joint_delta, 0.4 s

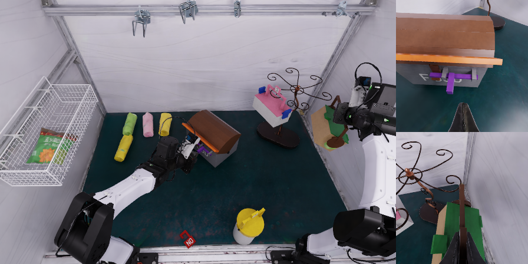R joints -22 85 101 -50 -4 -6, 389 -448 371, 80 -25 -54, -27 -96 4, 9. L joints -28 83 49 2 16 9, 355 66 166, 59 -63 -50, -72 -69 1, 0. Camera -133 63 875, 65 -1 -76, -2 -100 0

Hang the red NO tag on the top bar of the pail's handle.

R495506513484500499491 L500502503500498498500
